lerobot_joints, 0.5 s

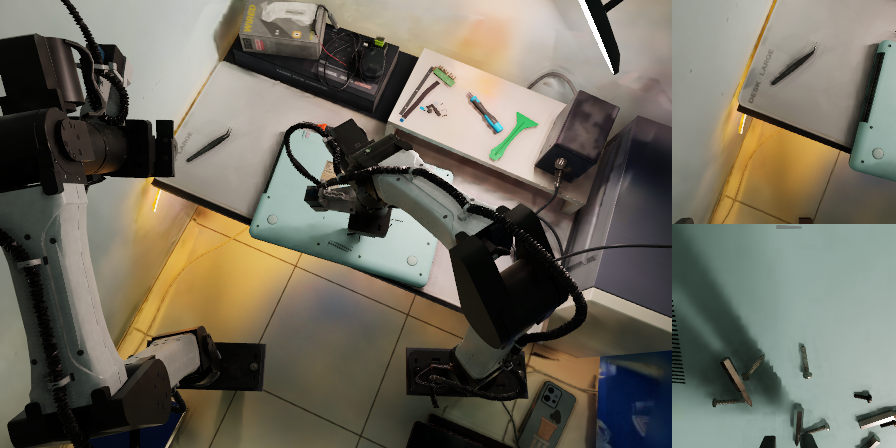R joints 34 104 70 -57 0 -46, 261 -54 52, -1 -2 -100, 99 -17 -1, 11. L joints 13 76 98 -85 6 12, 269 275 313, 46 0 -89, 0 -100 0, 94. Camera -15 10 892, 31 0 -95, 3 -100 1
{"right_j1.pos": 34.3, "right_j2.pos": 104.0, "right_j3.pos": 69.7, "right_j4.pos": -56.9, "right_j5.pos": 0.3, "right_j6.pos": -46.1, "right_grip.pos": 12, "left_j1.pos": 13.2, "left_j2.pos": 76.1, "left_j3.pos": 97.8, "left_j4.pos": -84.7, "left_j5.pos": 6.1, "left_j6.pos": 11.7, "left_grip.pos": 100}

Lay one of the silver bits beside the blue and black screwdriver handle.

{"right_j1.pos": 34.3, "right_j2.pos": 105.3, "right_j3.pos": 67.1, "right_j4.pos": -51.9, "right_j5.pos": 0.0, "right_j6.pos": -46.4, "right_grip.pos": 11, "left_j1.pos": 13.2, "left_j2.pos": 76.1, "left_j3.pos": 97.8, "left_j4.pos": -84.7, "left_j5.pos": 6.1, "left_j6.pos": 11.7, "left_grip.pos": 100}
